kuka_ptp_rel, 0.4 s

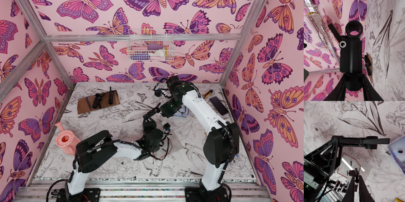R joints 22 104 99 -69 -17 -18, 352 -113 182, 12 37 -92, 68 -71 -19, 7. L joints -62 121 63 45 -73 84, 359 -19 138, 98 20 -7, -10 9 -99, 30. Camera -116 -51 884, 62 0 -78, 0 -100 -1

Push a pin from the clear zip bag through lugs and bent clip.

R: PTP_REL {A1 1.79, A2 3.54, A3 3.27, A4 -1.71, A5 4.45, A6 3.11}
R: GRIP(0.0)
L: GRIP(0.0)
